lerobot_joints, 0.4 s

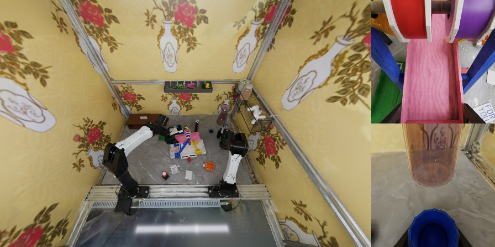R joints -11 125 50 49 -1 0, 501 -402 26, 89 -16 -42, -18 -98 0, 45. L joints -31 100 85 -46 31 42, 318 16 196, 10 -66 -75, -99 -15 0, 69. Camera -134 -53 893, 65 0 -76, 0 -100 -1
{"right_j1.pos": -11.1, "right_j2.pos": 124.6, "right_j3.pos": 50.1, "right_j4.pos": 48.8, "right_j5.pos": -1.0, "right_j6.pos": -0.4, "right_grip.pos": 48, "left_j1.pos": -30.7, "left_j2.pos": 100.0, "left_j3.pos": 84.6, "left_j4.pos": -46.2, "left_j5.pos": 31.2, "left_j6.pos": 42.5, "left_grip.pos": 74}

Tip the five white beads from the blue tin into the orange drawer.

{"right_j1.pos": -10.8, "right_j2.pos": 125.0, "right_j3.pos": 50.4, "right_j4.pos": 49.7, "right_j5.pos": 0.3, "right_j6.pos": 0.0, "right_grip.pos": 0, "left_j1.pos": -30.7, "left_j2.pos": 100.0, "left_j3.pos": 84.6, "left_j4.pos": -46.2, "left_j5.pos": 31.2, "left_j6.pos": 42.5, "left_grip.pos": 30}
